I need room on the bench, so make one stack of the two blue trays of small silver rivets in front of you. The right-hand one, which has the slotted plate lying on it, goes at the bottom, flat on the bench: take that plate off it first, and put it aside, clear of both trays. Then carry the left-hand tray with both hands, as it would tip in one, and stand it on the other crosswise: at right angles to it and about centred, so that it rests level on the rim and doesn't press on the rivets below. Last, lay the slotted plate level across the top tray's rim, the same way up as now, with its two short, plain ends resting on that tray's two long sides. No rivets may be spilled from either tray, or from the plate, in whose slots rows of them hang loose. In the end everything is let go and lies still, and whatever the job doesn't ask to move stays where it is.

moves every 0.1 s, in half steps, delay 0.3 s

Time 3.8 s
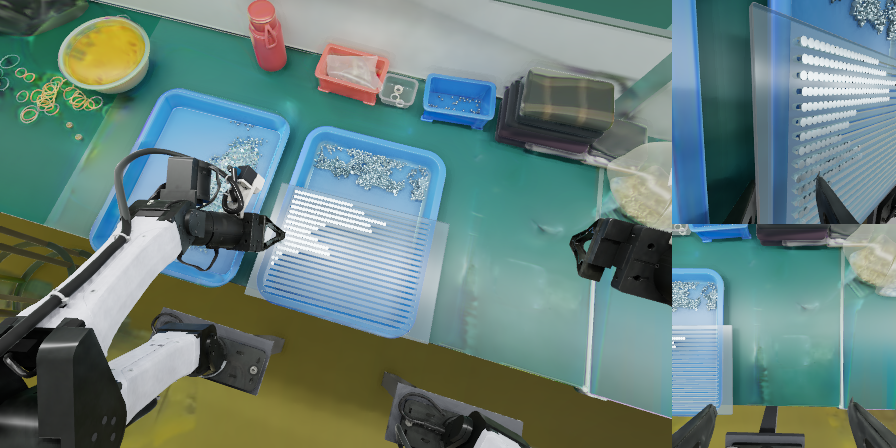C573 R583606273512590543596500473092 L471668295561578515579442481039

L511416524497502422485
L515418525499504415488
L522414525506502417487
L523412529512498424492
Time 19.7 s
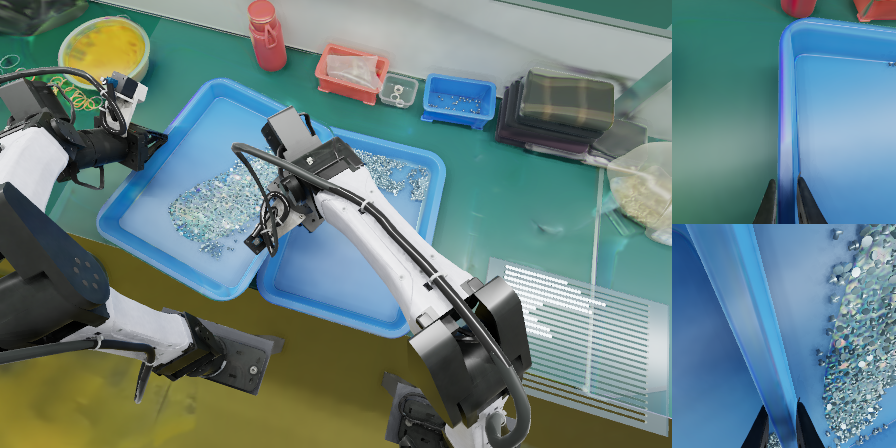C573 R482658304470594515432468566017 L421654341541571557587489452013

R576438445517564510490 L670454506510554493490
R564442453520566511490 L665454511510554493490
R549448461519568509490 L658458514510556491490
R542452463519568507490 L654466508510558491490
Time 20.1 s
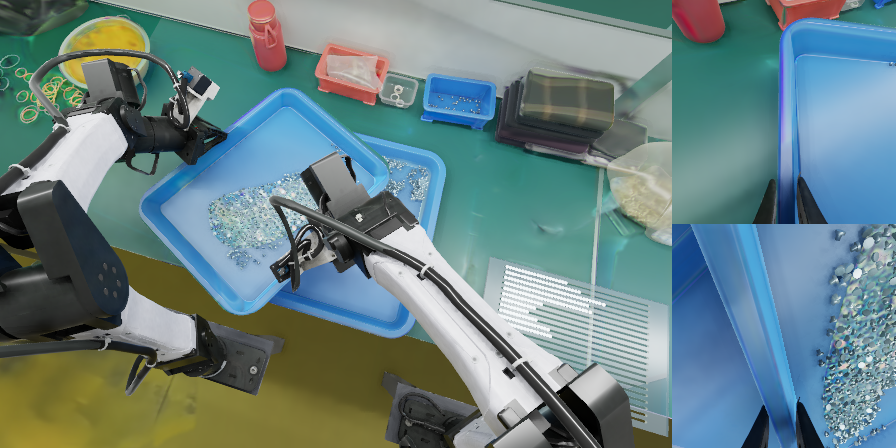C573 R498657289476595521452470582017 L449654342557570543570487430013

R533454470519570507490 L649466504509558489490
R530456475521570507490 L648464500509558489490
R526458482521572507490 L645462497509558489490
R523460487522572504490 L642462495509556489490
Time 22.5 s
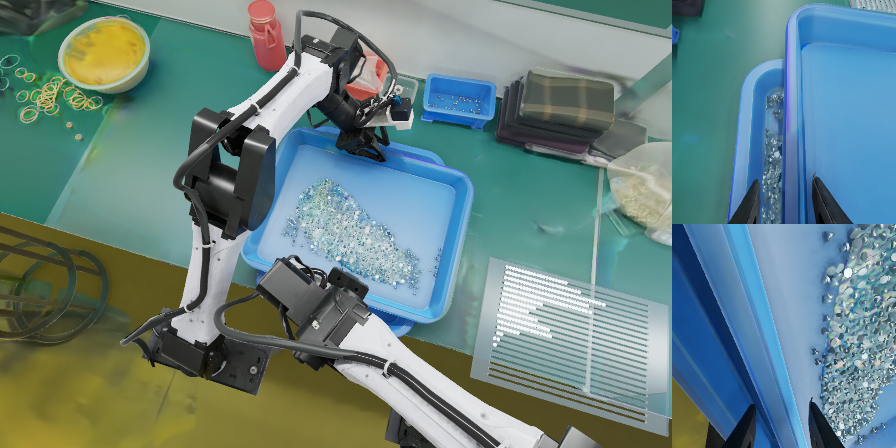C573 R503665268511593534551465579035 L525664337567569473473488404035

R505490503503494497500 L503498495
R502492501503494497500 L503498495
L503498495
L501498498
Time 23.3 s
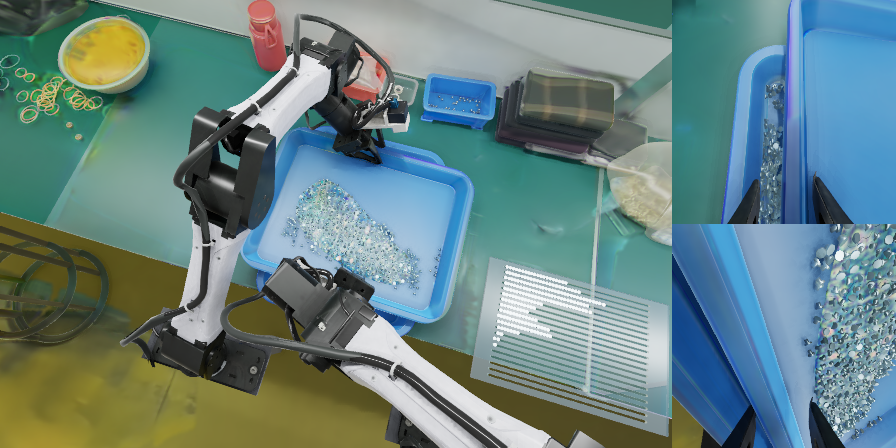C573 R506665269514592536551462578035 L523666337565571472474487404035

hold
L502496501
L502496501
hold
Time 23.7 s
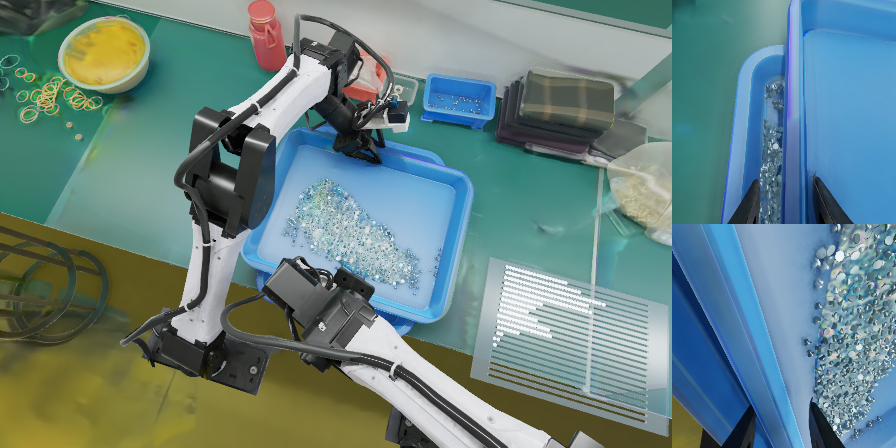C573 R506665269514592536550462578035 L523666337565570472474487404036

R501488496498500501505 L501484504500500500505
R501476489498500501505 L499472504500500500505
R502444479501500504512 L498436515504500499513
R501416473504500507510 L494404523507500496511
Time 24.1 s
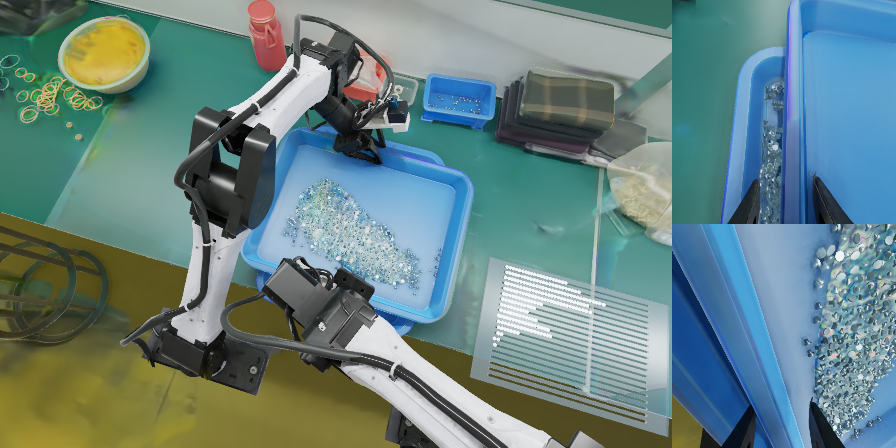C573 R506665268514592536550462578036 L523666336565570472474486405037

R516402477503510512505 L478378525510492497506
R533404484501520512500 L460368522512484499500
R573440507490542515500 L432370501510464506508
R603470527480560518500 L412354483513448509507
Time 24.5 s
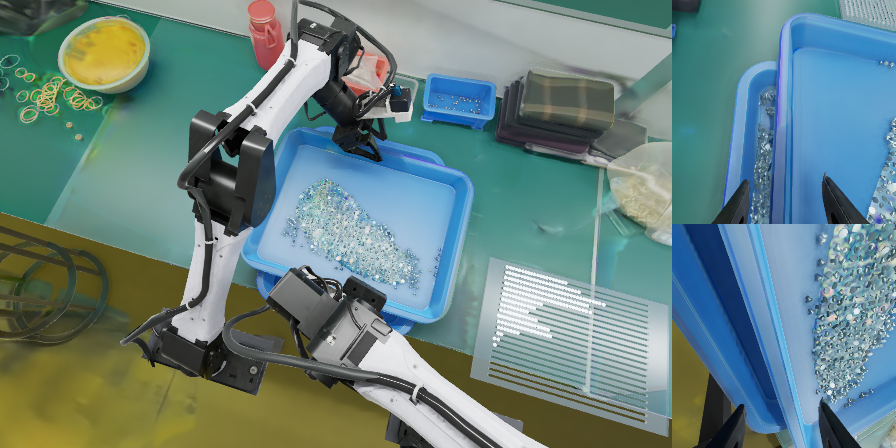C573 R511657263517593533548463580049 L523657336565570469475482405050

R627498531472574525500 L392350462513432515510
R629508522469576530500 L381368453510422520507
R622510505471576537500 L373404449500416523510
R616512492474574541500 L369430450495412526507
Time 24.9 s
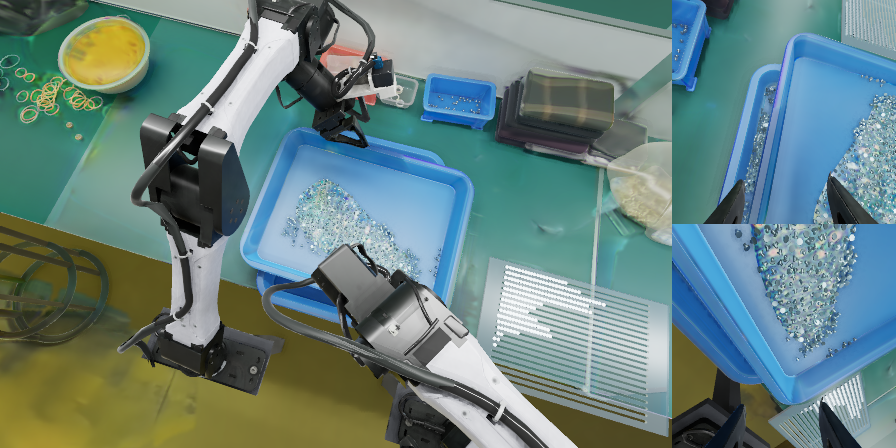C573 R528648263522595522568469566049 L512641335567572481493482402058

R604514479480574547500 L369438454495410526509
R596516471485574550500 L367436455499410525507
R582518460492572552500 L364434453501410527510
R574522454496572553500 L361436450501410527507
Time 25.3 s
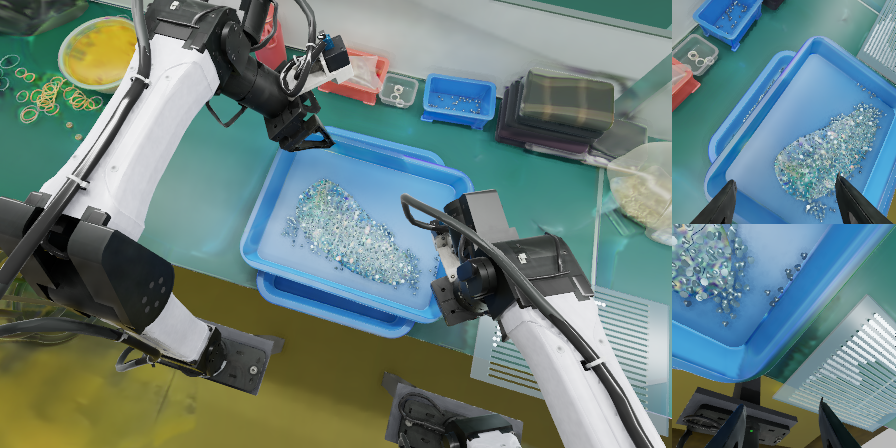C573 R554650263513599498596488527049 L494625326562578508533483407071

R564524447505574555500 L361440450501410527509
R558524448511574553500 L359442450501410527507
R547524447520574550500 L374446459503420524508
R544522450528576546500 L389442469508430523505
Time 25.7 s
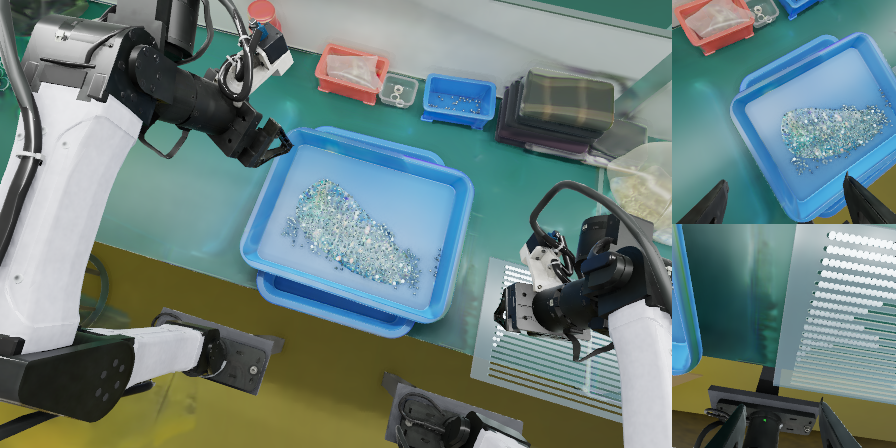C573 R573651254489599495597510479049 L475614318545584529570487430083

R540520451534576540496 L422450482512452520500
R541516455539578535500 L447460488513468515500
R541516455544578529500 L465470493513480511500
R541516455546578522500 L474474495513488509500
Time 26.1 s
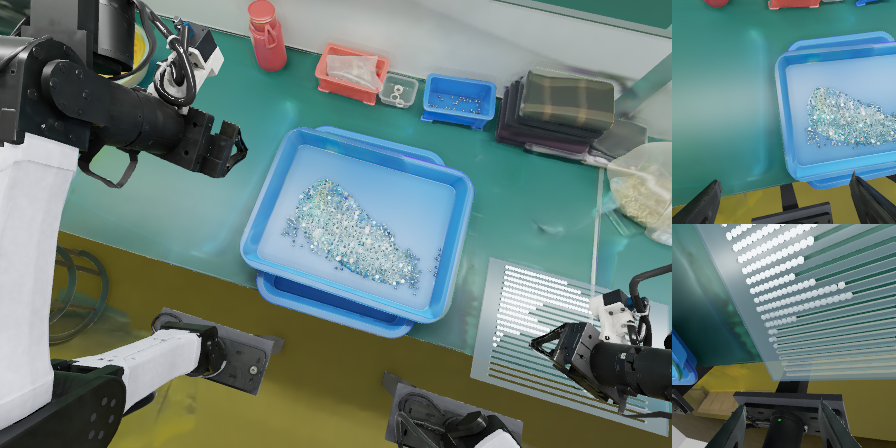C573 R584655241470594513572532438049 L458609311524590537592492461091

R540514451549580513500 L477472494513492509500
R542512449550580507500 L479474493513494509500
R541510445550580500500 L479474493513494509500
R540510443548580495500 L484476494510494507500
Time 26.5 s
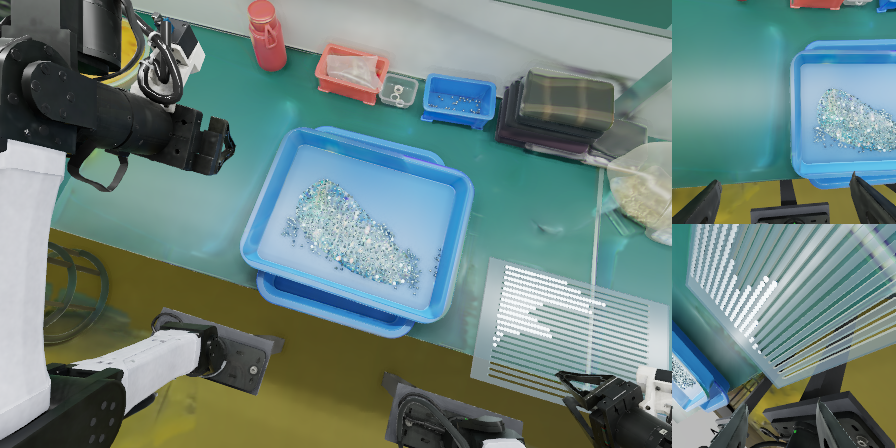C573 R590658229472586543531551420046 L455608311519590539595494468091

R536518457543568490500 L489484499507496504500
R531526470536554488500 L494494502
R524536495529532492500
R520544511521520494500
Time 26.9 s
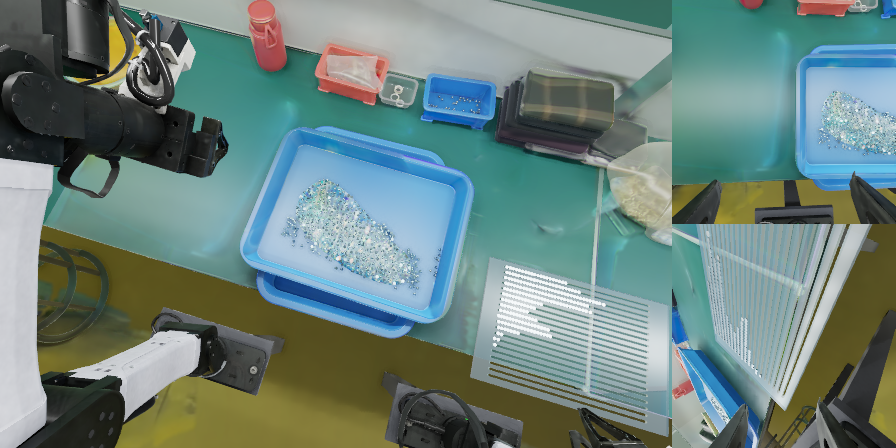C573 R595661216499575566493566425046 L453605310516588544595498470091

R514534519518510497500
R507520519517508501500
R506506515515506502500
R507502510513506503500
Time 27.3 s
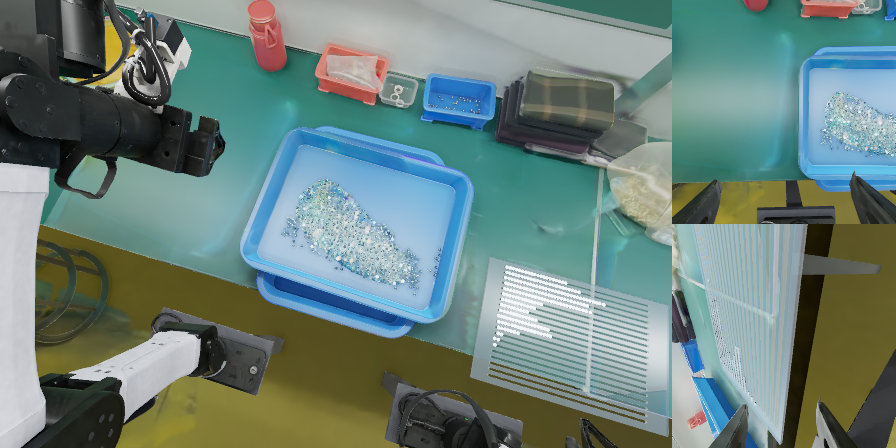C573 R598669213515569571486572432046 L453605310515588545596499471091

R507500510511506501500
R507500509511506501500
R507500510511506501500
R507498509511504501500
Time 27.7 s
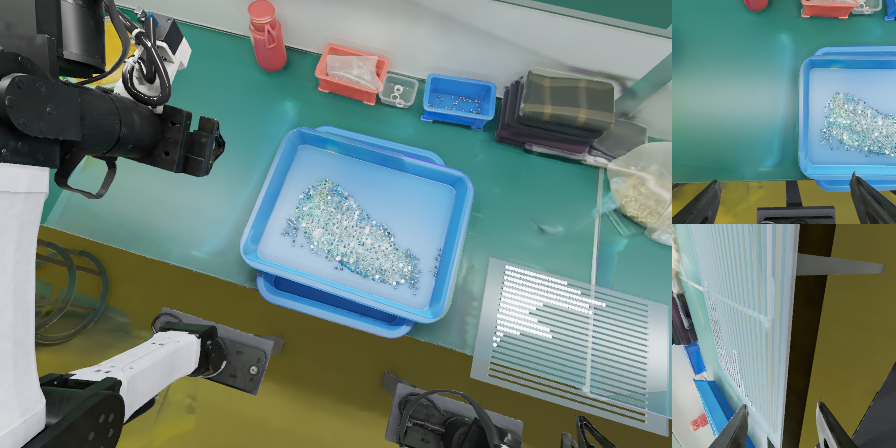C573 R598670214516568572485573434046 L453605310515588545596499471091

R505498509511504501500
R504500505506502500500
R503500503
R501500502
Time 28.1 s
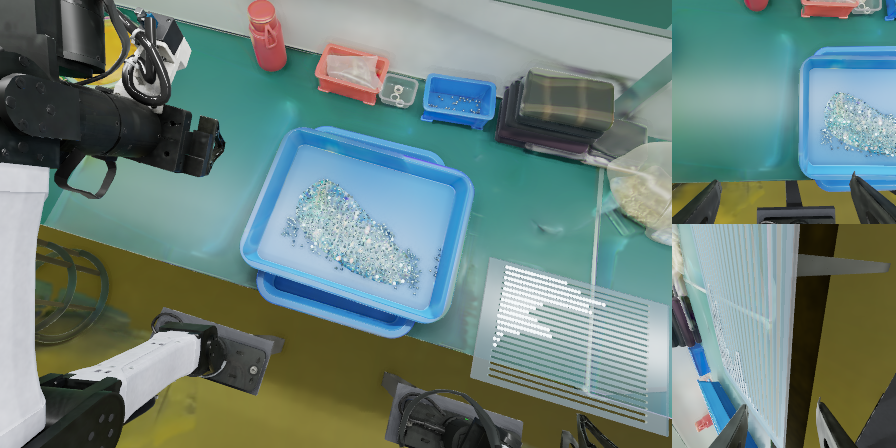C573 R599670215517566573483575436046 L453605310515588545596499471091

hold
hold
hold
R499504504
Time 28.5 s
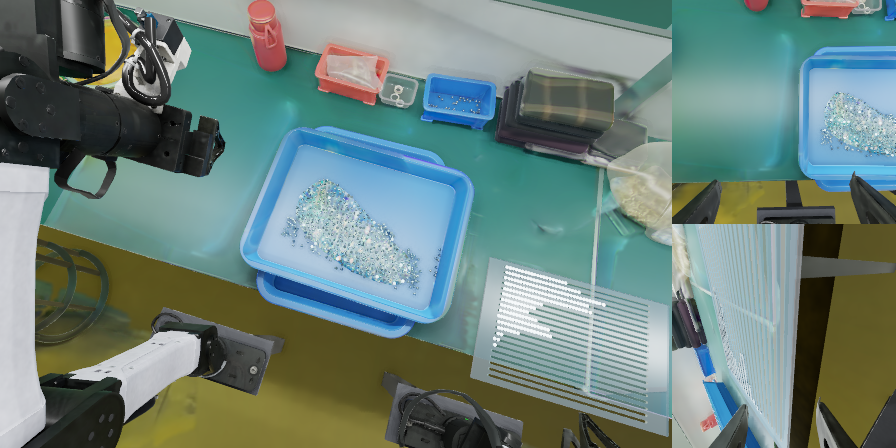C573 R599670215518564574483577438046 L453605310515588545596499471091

R501508510
R502514520500502500500
R501518527
R500516531
R505512532501506502500
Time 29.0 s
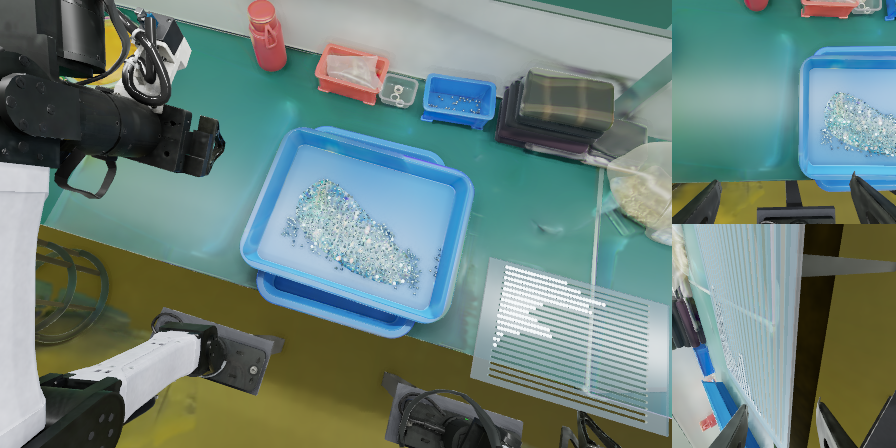C573 R599671216517565574483576438046 L453605310514588545596499471091

R508510535501506502500
R511506538501506502500
R510502528503506503495
R507500519503508503495
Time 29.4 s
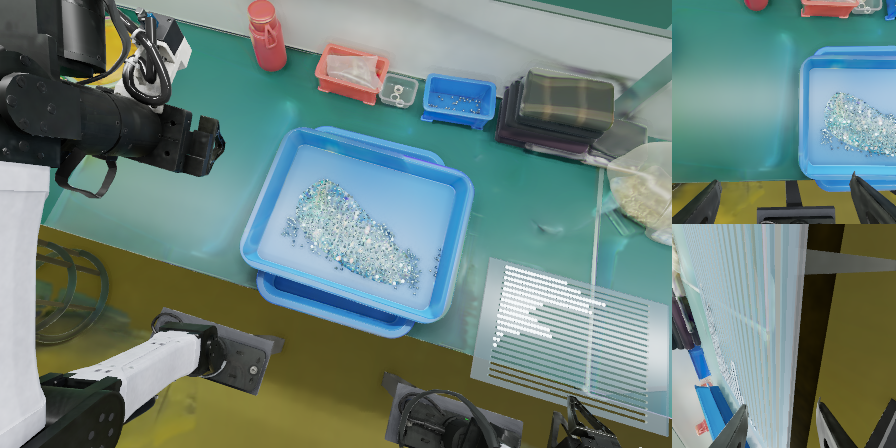C573 R599676222517565574483576437046 L453605310514588544596499471091

R508494506506506500488
R504486501510504497490
R508472498518504491485
R512460499525502487489
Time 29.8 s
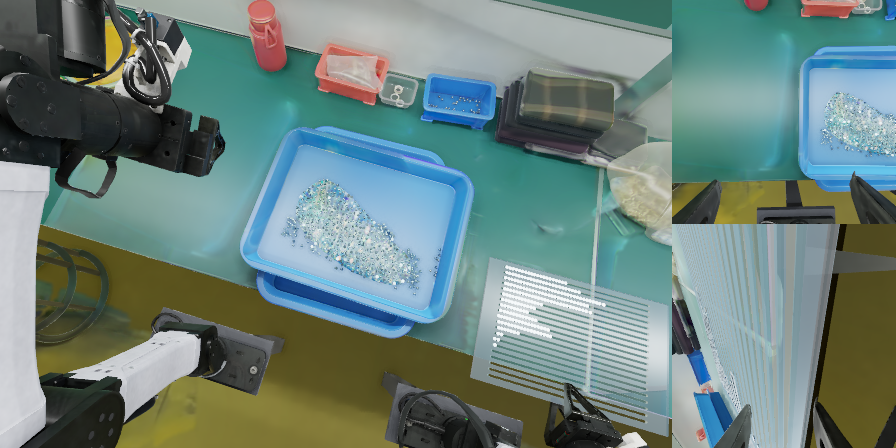C573 R600678226517564575481576438039 L453605310514588544596499471091

R518448499534502480489
R526442497537502475494
R530440496537502469492
R534440495536504467494
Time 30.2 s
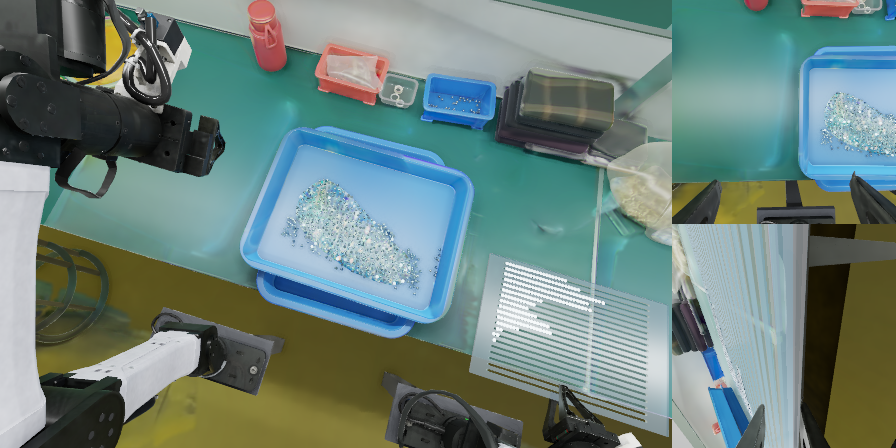C573 R598676227517558580478581446021 L453605310514588544596499471091

R534440495534504465494
R536442494529506465500
R538434504521506465500
R539424514514506469500
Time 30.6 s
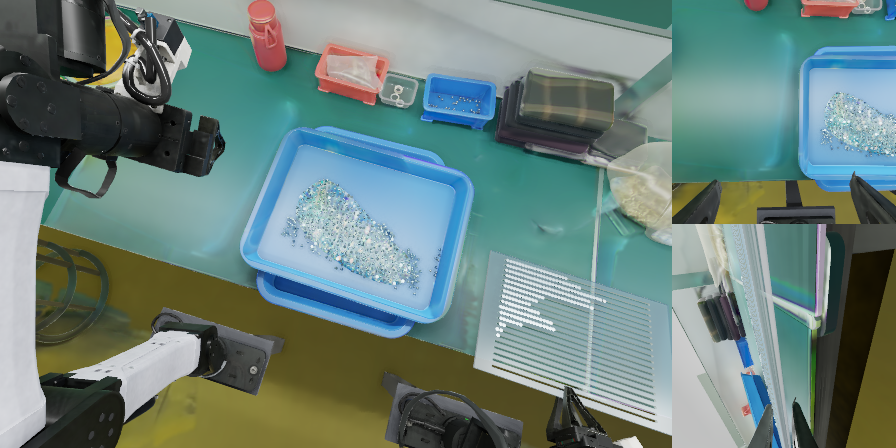C573 R598669228518540590478591464011 L453605310514588544596499471091

R541408526507506475492
R540394539504504478493
R538384545507508490500
R537374550514512498500
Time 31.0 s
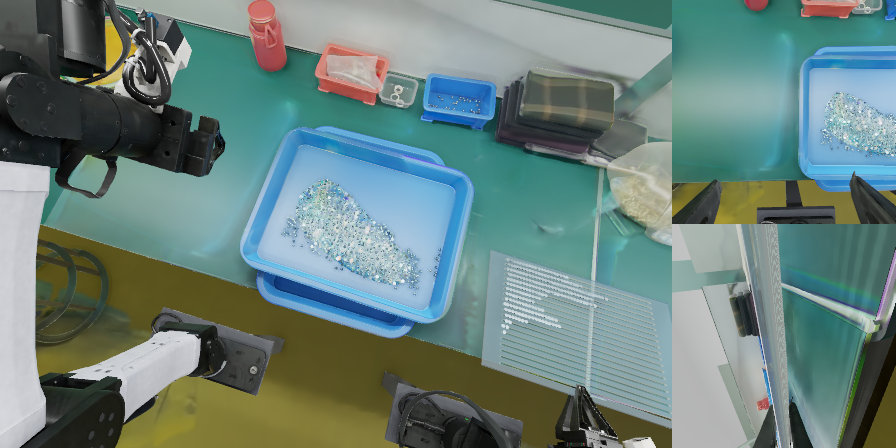C573 R599662231520529594486595474006 L453605310514588544596499471091

R531378545521514507500
R520388542527512515496
R510416528529508515496
R507432519526506509496
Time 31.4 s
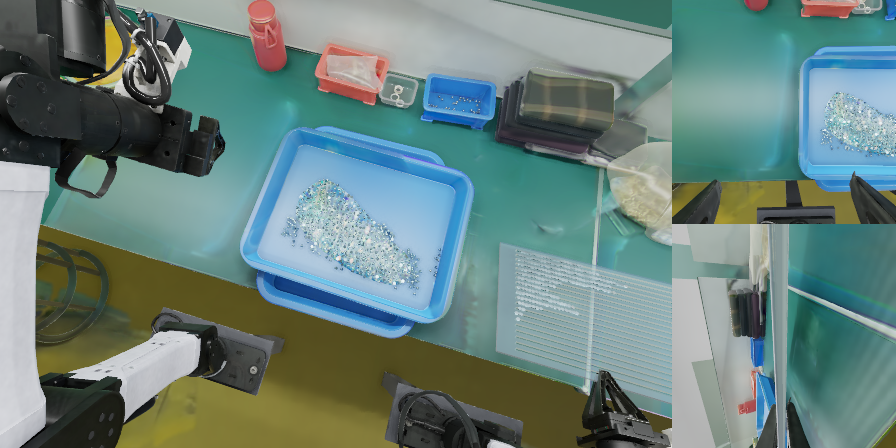C573 R603651237522537590498593463005 L453605310514588544596499471091

R506442513523502500496
R505444511520498490496
R503446510519496486496
R503446510518496482496
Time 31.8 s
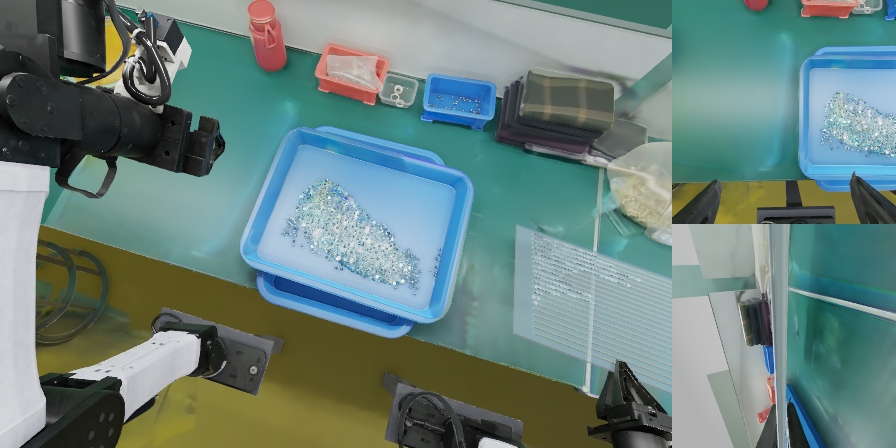C573 R605646240524536590485593467005 L453605310514588544596499471091

R505446509518496482496
R505452509517496485496
R506462507513496488496
R505474505510498491496
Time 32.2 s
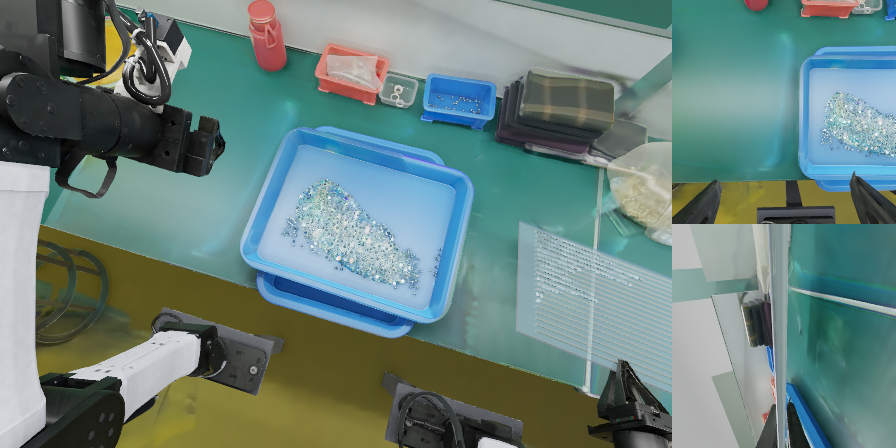C573 R605644241524535591484594469005 L453605310514588544596499471091

R503484503507498494496
R501492502
hold
hold
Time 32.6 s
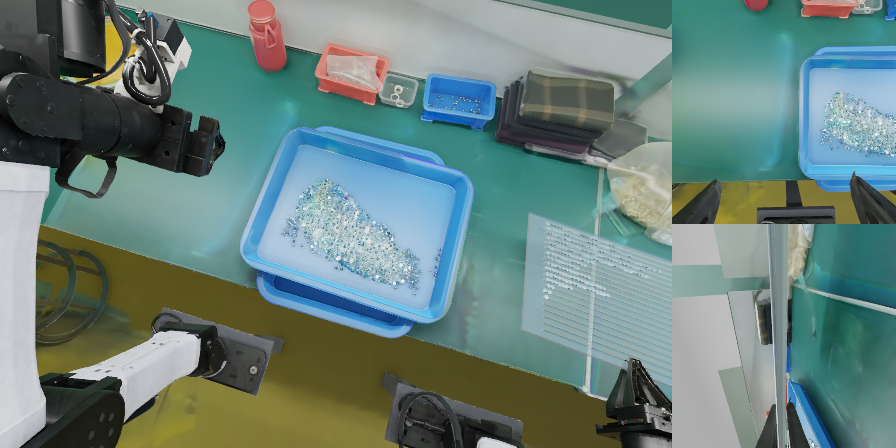C573 R606639241525528593490596474005 L453605310514588544596499471091

hold
hold
hold
hold
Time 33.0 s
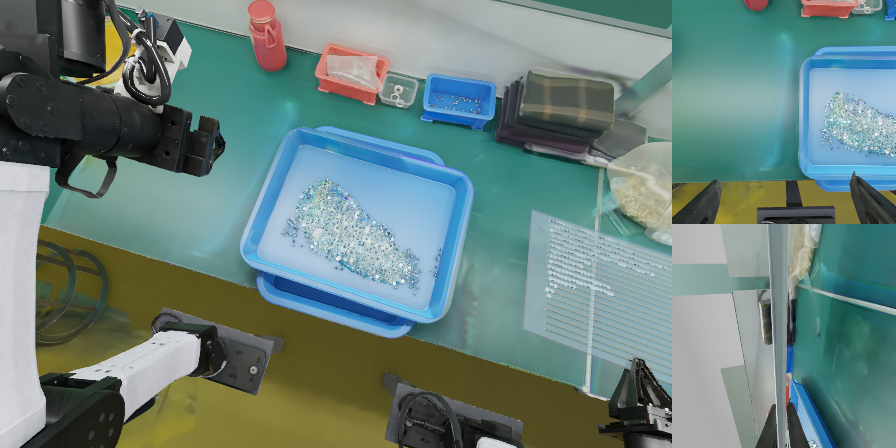C573 R606638242525526593491596475005 L453605310514588544596499471091

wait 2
R497502511498492501496
R492502523498486501496
R481504549498470501496
R473506566500460500496
R461506582500448500496
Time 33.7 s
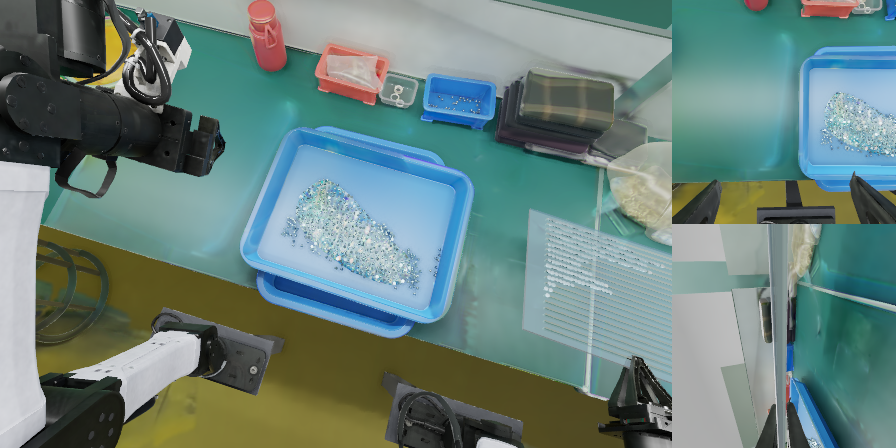C573 R605638243523527594491596475005 L453605310514588544596499471091

R452506586499444498496
R442504589501442498496
R435504587501442496496
R426504583501442498496
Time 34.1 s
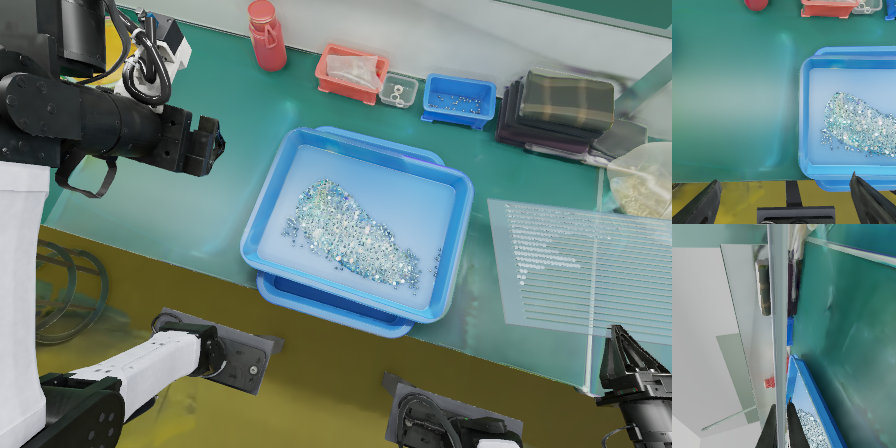C573 R599638255497527596496596473005 L453605310514588544596499471091

R419506581501442498496
R409506576502442499496
R402506571502442499496
R393508563502442499496
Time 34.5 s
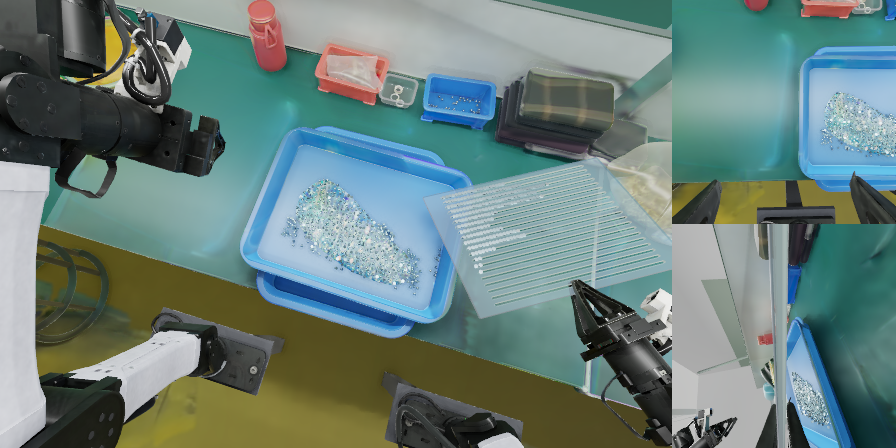C573 R587638270464527589507596473005 L453605310514588545596499471091

R388508559502442499496
R381510548502442499496
R377510541502444499496
R373512530502444499496
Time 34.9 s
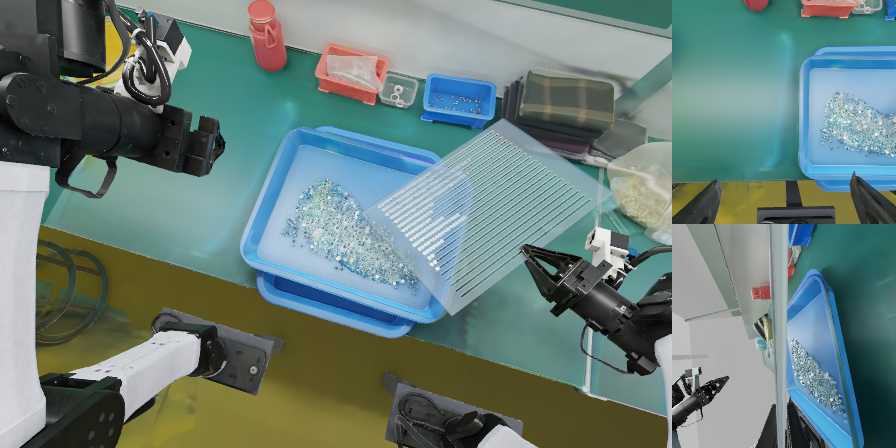C573 R570638283434527570516596478005 L453605310514588545596499471091

R371512522500446500496
R387522513500452500496
R402530507500460500496
R438548503498474494496
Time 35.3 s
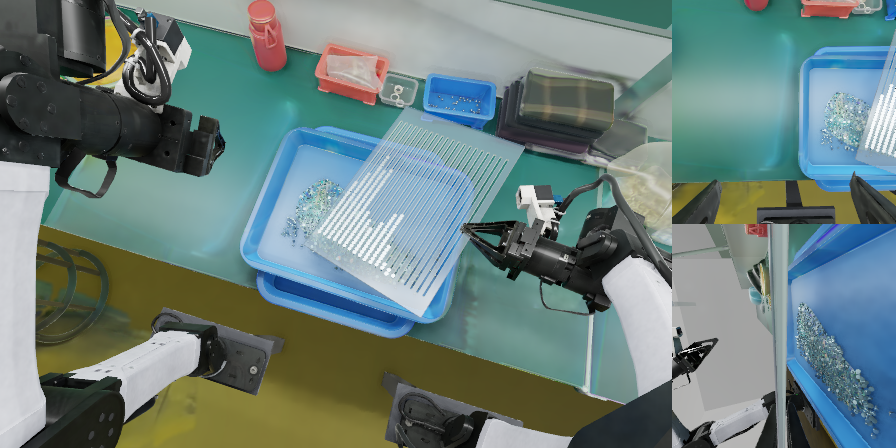C573 R547639290414527543523596485005 L453605310514588545596499471091

R464560498495484489496
R496576495489492470496
R516590489480498452496
R525600485477500434514
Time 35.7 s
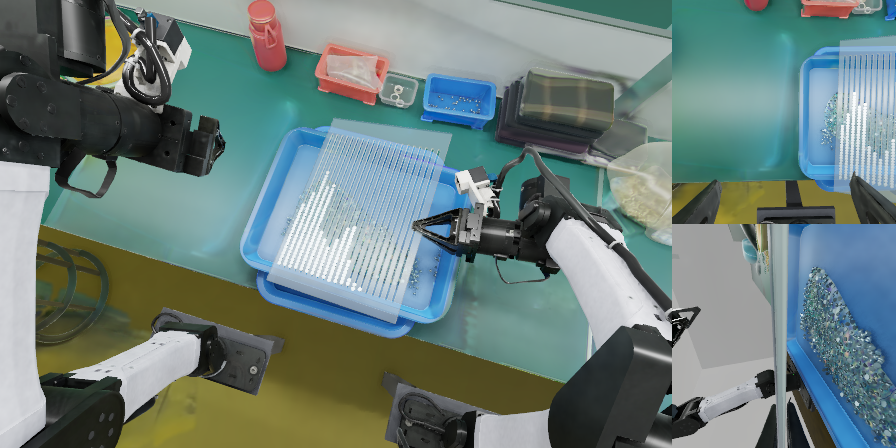C573 R531643292407528522527596492005 L453605310514588545596499471091

R534618482476498413505
R541622476471500404507
R545606475473504410500
R551592475477504417510
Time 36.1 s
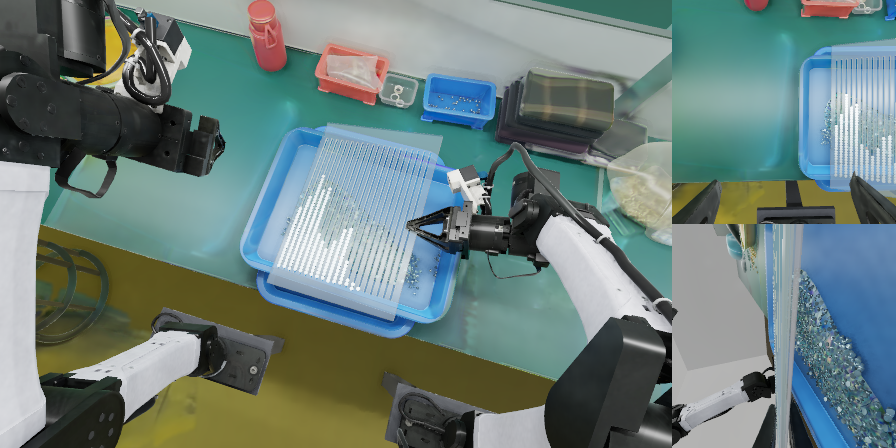C573 R531649293410540520538592490010 L453605310514588545596499471091

R557580474477506427508
R561546474481506441513
R562514476484506452509
R571480480489504460508
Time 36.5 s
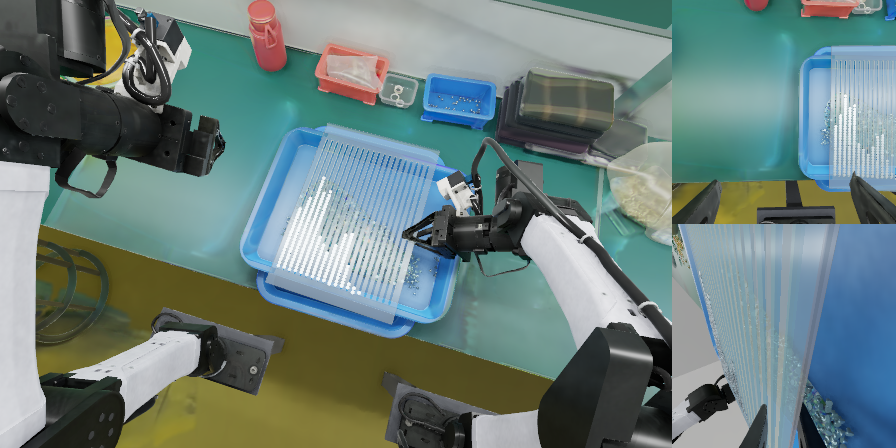C573 R533660291427567513565574483021 L453605310514588545596499471091

R581460479491504461500
R595444477494502464500
R606434476497500466500
R609434475497498468524
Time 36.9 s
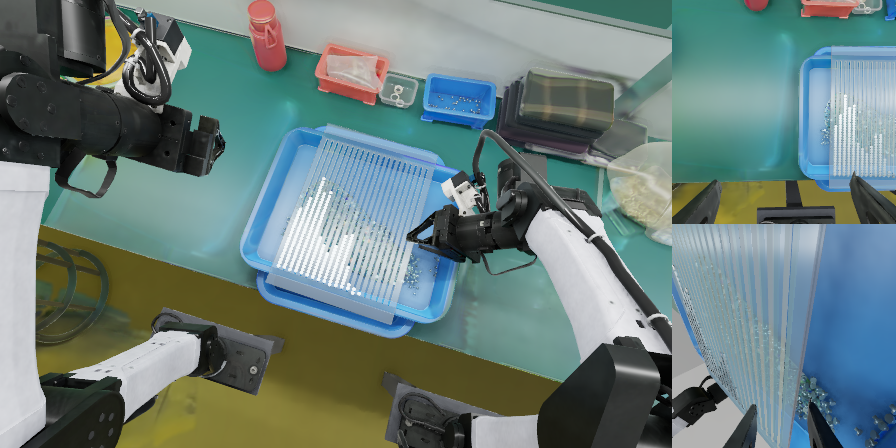C573 R536656289435575508573565479034 L453605310514588545596499471091

R609436473498496469524
R596458473496494472534
R585480476494494473523
R564514476489494474520
